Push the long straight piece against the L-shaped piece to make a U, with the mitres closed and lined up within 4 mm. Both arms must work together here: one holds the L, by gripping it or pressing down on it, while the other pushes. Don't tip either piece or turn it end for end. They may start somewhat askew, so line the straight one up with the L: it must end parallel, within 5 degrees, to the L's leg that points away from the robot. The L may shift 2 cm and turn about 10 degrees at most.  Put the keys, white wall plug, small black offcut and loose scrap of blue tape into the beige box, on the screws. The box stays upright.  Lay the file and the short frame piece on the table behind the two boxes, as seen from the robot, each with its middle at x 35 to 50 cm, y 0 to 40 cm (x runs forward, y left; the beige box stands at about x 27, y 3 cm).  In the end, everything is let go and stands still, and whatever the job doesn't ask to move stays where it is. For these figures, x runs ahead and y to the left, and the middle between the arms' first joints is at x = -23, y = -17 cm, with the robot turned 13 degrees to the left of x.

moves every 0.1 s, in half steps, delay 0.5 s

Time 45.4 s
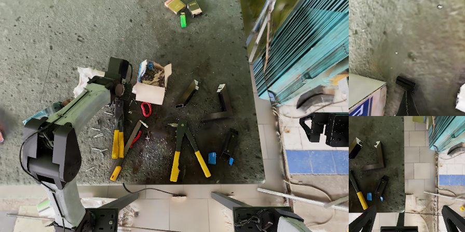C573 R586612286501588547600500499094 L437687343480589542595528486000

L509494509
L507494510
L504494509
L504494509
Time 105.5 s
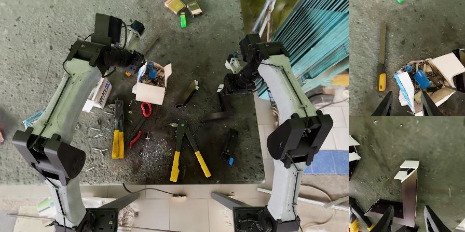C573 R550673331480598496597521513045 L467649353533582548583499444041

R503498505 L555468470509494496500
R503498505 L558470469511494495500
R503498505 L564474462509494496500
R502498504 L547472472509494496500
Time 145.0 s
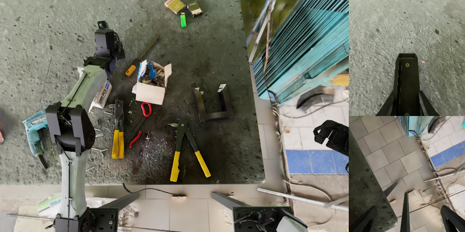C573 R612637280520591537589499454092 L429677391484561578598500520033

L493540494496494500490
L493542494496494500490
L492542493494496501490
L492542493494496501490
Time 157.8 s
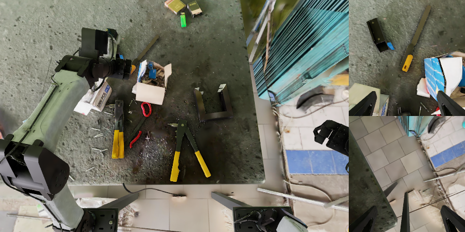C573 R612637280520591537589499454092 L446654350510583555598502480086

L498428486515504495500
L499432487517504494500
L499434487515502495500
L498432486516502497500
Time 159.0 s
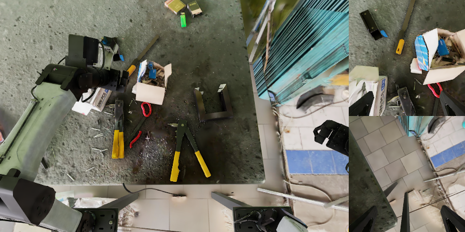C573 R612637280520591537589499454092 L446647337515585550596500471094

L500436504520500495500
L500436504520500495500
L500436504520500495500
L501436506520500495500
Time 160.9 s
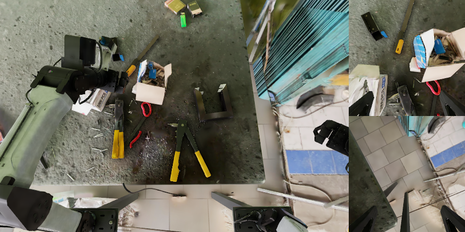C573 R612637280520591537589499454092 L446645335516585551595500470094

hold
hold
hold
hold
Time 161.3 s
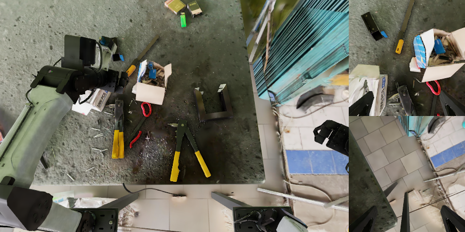C573 R612637280520591537589499454092 L446645335516585551595500470094

done
